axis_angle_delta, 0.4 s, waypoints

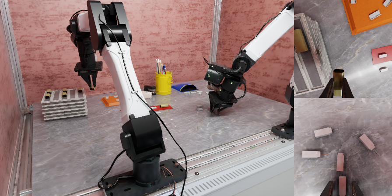R 256 -158 16, 49 -11 -87, -23 -97 0, 31. L 485 313 131, 23 -13 -96, -38 -92 3, 15. Camera -370 485 360, 85 -42 -32, -44 -90 0

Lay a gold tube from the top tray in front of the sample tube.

right position: 0.0 0.0 0.1; rotation: 0.02 -0.06 1.00 0.3; gripper: 3.1
left position: -4.8 -12.3 -2.5; rotation: -0.04 -0.15 -0.99 31.2; gripper: 0.9
